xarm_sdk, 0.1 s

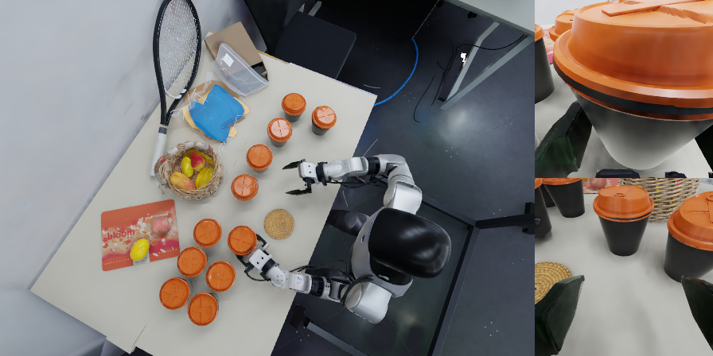R 306 -112 83, 81 47 -36, 50 -87 -2, 81. L 361 132 56, 93 -31 -18, -31 -95 0, 70. Camera 277 126 955, 11 -24 -96, -91 -41 0
right.set_servo_cartesian([306.5, -111.5, 83.2, -176.2, -68.8, 26.2])
right.set_gripper_position(844)
left.set_servo_cartesian([360.7, 131.5, 55.6, 178.8, -79.5, -17.2])
left.set_gripper_position(724)

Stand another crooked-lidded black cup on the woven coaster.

right.set_servo_cartesian([318.8, -127.5, 68.1, -178.8, -72.6, 19.5])
right.set_gripper_position(848)
left.set_servo_cartesian([371.5, 147.7, 53.2, 178.6, -79.6, -13.2])
left.set_gripper_position(613)
